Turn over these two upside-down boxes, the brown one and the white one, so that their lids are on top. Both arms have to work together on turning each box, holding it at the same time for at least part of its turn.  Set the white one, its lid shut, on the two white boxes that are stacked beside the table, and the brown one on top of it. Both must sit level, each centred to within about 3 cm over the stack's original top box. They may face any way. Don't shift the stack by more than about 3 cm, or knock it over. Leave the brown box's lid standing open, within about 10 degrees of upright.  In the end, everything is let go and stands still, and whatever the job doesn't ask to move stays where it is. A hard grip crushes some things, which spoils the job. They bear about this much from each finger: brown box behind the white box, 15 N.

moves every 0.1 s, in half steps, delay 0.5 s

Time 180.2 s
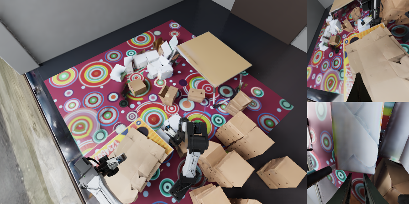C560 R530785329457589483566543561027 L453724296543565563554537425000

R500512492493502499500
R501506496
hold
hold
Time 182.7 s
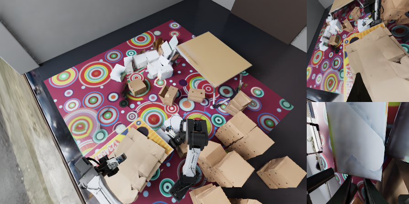C560 R528787326446582479565556551027 L453724296543565563554537425000

R472492518496514510500
R476492516496514507500
R476494516497514506500
R475494518497514506500
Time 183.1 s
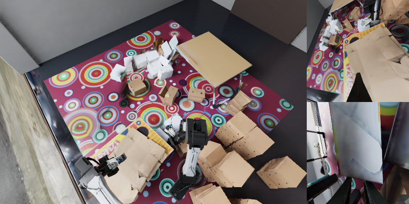C560 R524787330441579483566560546027 L453724296543565563554537425000

R480494509497512506500
R483494509497510506500
R483494509497510506500
R480494509497510506500
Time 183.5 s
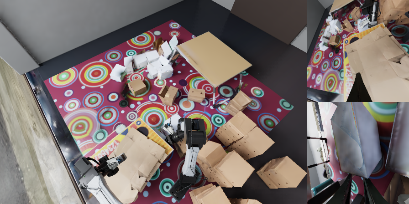C560 R521787333438578486568561541027 L453724296543565563554537425000

R479494510499512507500
R483494506497510506500
R489492497496506507500
R490494493496504507500
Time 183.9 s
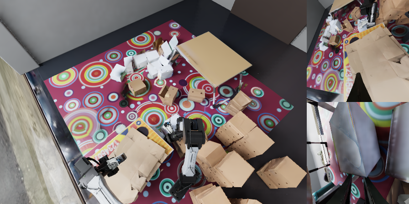C560 R519787335438578489570561537027 L453724296543565563554537425000

R493494493497502506500
R493494493
R493494493
R494494495
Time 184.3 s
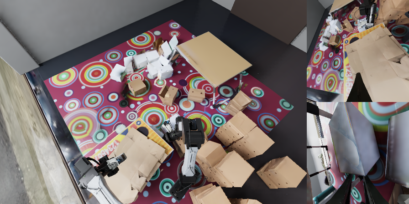C560 R517787338437578493571561535027 L453724296543565563554537425000

R496496493
R497498494
R498498493
R500500494
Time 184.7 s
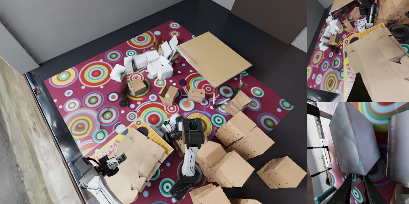C560 R517787338437577493571562533027 L453724296543565563554537425000

hold
hold
hold
hold
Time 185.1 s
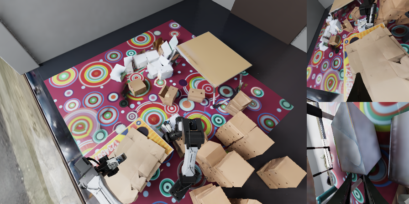C560 R516786338435576492570563533027 L453724296543565563554537425000

R504506498499494504508
R508512494496488510508
R501518499496486513500
R496522510500484514500
R486514523500486511500
R481508532499488507500
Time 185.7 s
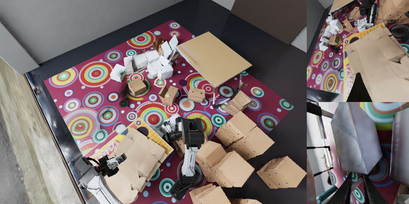C560 R516787337435576492570564532028 L453724296543565563554537425000

R478504537500494503500
R471504536500500500500
R471506531497506500500
R473508532493512502500
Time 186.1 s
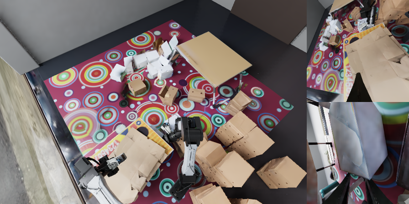C560 R515789335432572483565569533034 L453724296543565563554537425000

R475508532493516502500
R478508532493516502500
R480506527492514500500
R486506523493510502500
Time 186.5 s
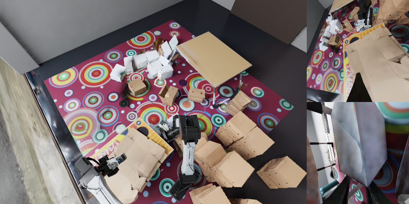C560 R511788339432571481562570535034 L453724296543565563554537425000

R488508522496510502500
R488508524497510503500
R486508523497510503500
R485508522496510502500
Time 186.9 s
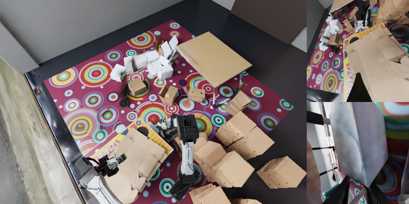C560 R507789342431570484564570530034 L453724296543565563554537425000

R489508517496508502500
R493508513497506500500
R497508511
R499508510
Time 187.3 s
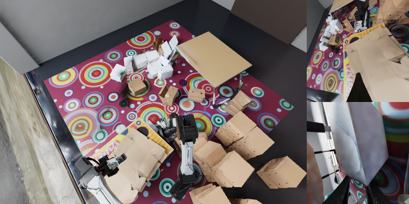C560 R506789344430570486565571526034 L453724296543565563554537425000

R499508507
R499508507
R499508507
R499506507
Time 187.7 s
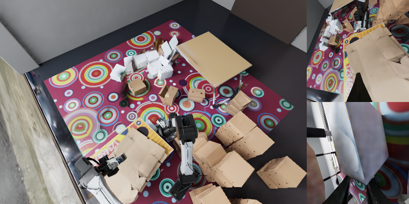C560 R504789346429569488566572523034 L453724296543565563554537425000

R499502507
R500500506
hold
hold
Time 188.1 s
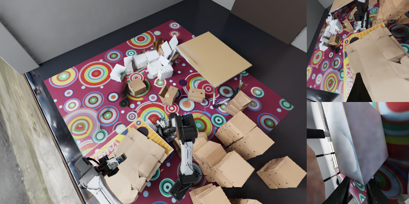C560 R504789346429569488566572522034 L453724296543565563554537425000

hold
R507504501504492496515
R517506502511484491515
R513508501518494495507
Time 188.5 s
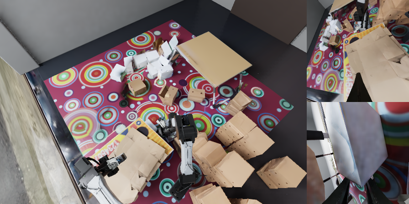C560 R504790347429569488566572522034 L453724296543565563554537425000

R508510497524506501500
R507508484520518508500
R505496474512526511500
R493482490507528515505
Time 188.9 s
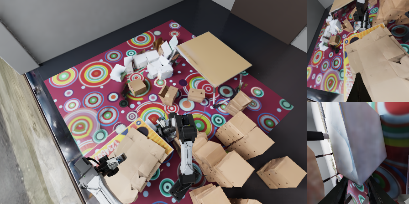C560 R504790347429570488566571524045 L453724296543565563554537425000

R485476505503526517505
R476478511495518514500
R468484508486508512500
R464490512485502510500
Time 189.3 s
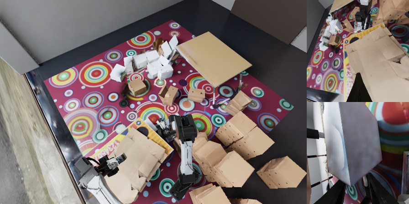C560 R504794348428569500565568534048 L453724296543565563554537425000

R464494526488500510500
R467500526486500509505
R468504522485500507505
R467502521485506507500
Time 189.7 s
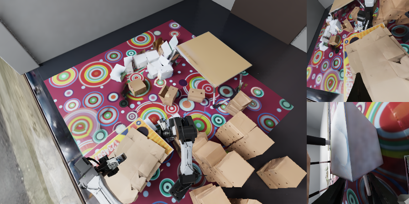C560 R501793350424563512564571530053 L453724296543565563554537425000

R467502521485512507500
R467502521482516508500
R467502521480518506500
R469502521480520506500
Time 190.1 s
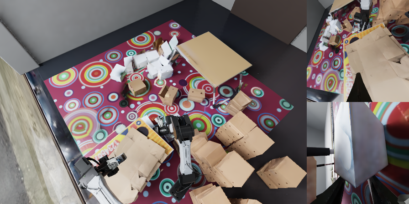C560 R495792355420560508560576527056 L453724296543565563554537425000

R475504520482518505500
R481506518483516503500
R490506513487512502500
R493504510490512499500
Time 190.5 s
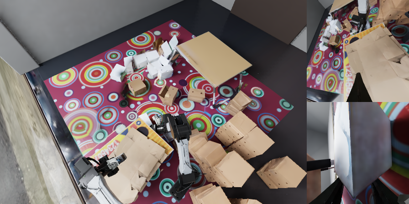C560 R489793359418557509557579521057 L453724296543565563554537425000

R493504513492510500500
R492504514494510500500
R491506516494510500500
R492506514493510499500
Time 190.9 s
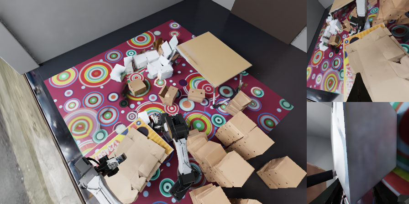C560 R485793362417554511555583512057 L453724296543565563554537425000

R495508511494508497500
R500506508497508497500
R504506507498506496500
R504508504498506496500
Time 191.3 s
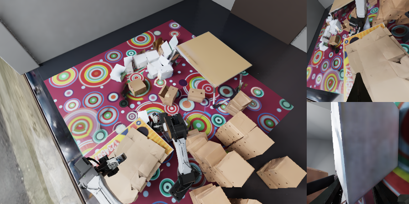C560 R483792364416553512554584507057 L453724296543565563554537425000

R506508503498504496500
R506508503500504494500
R504508501
R503506500
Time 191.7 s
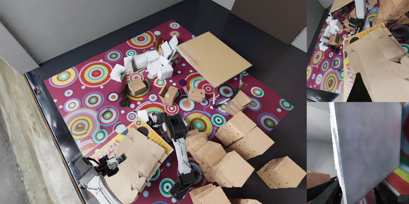C560 R481792365415552513553585504057 L453724296543565563554537425000

R501504499
hold
hold
hold
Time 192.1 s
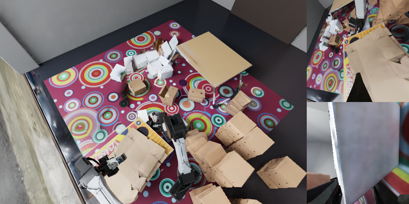C560 R482793366416552514553585503057 L453724296543565563554537425000

hold
hold
R502500513
R502500527501500496500
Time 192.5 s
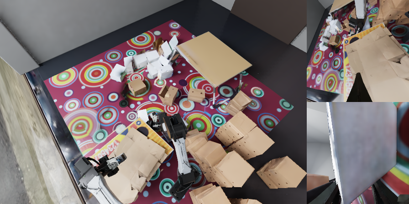C560 R482793366417554515555584503057 L453724296543565563554537425000

R501496545503500491500
R504490559508500486500
R506488569512498481495
R509490569515496478495
R510492570515494476495
R510492570516496474500
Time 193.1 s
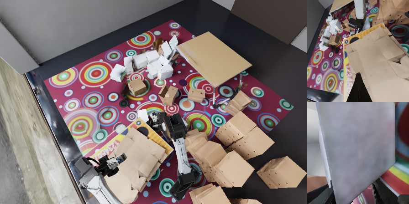C560 R482794367418556513556583500057 L453724296543565563554537425000

R509492572518494475495
R509492569516492474495
R511492538515492481500
R512492508514494488500
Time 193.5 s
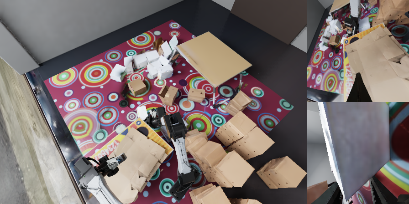C560 R482793374423563511564577499053 L453724296543565563554537425000

R529466484508496494500
R544434470508496497500
R545398487511498500500
R541372512518498504500
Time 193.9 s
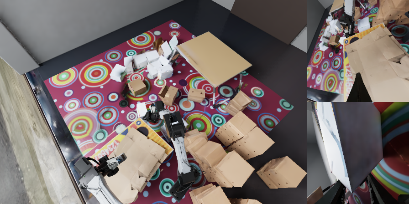C560 R483792383432572511573568502047 L453724296543565563554537425000

R542376520518498504500
R541392506514498502500
R530424503513498504500
R517446505511498505500
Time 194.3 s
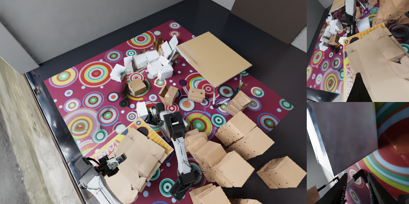C560 R487793376435576507576565502047 L453724296543565563554537425000

R511460505509498505500
R509464505507498504500
R509462505507498504500
R510462507509498505500
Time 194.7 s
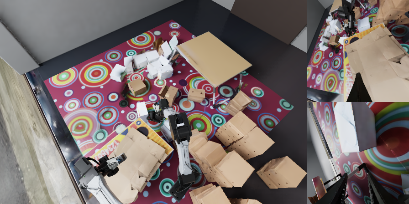C560 R492779377436576511577564504047 L453724296543565563554537425000

R507466507509498505500
R503476506506498503500
R499490501
hold
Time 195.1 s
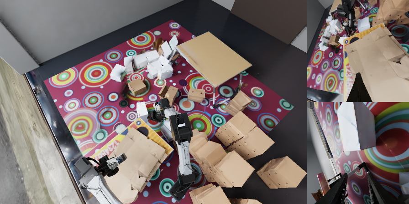C560 R493778377436576511577564505047 L453724296543565563554537425000

hold
hold
R527488504493512493514
R551476507485522486514
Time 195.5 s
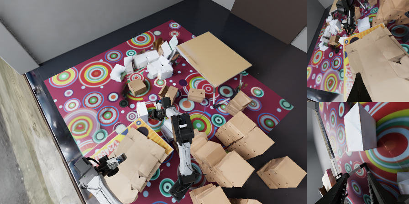C560 R494773378434574513575565508047 L453724296543565563554537425000

R571462518484532482507
R583452534485538478500
R585452542487540476500
R587456541488540475500
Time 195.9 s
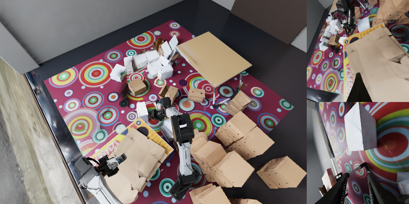C560 R494774377434574512575565507050 L453724296543565563554537425000

R590466536487540473500
R591472534487542473500
R594476534487542473500
R597480531485542472500
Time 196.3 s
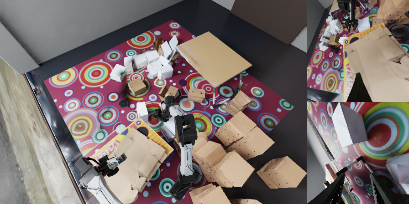C560 R504770375442581509580559489060 L453724296543565563554537425000

R598486530485540472500
R598496527484540471500
R600508523481540471500
R601520518475542471500
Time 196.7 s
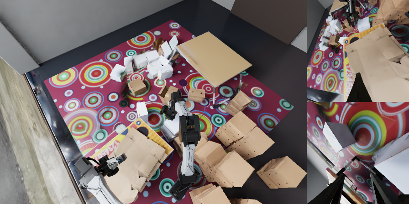C560 R518765377453588508582547468060 L453724296543565563554537425000

R602534514472542471500
R602540514472542471500
R574538512481530476500
R568542512482528478500
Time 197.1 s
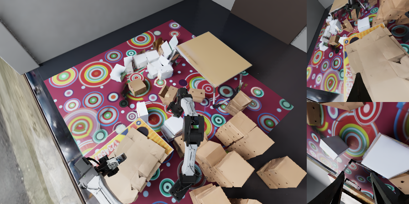C560 R532759380464593509579535450060 L453724296543565563554537425000

R564544508481526479500
R563548510481526479500
R548546507484520482500
R543548504487518485500
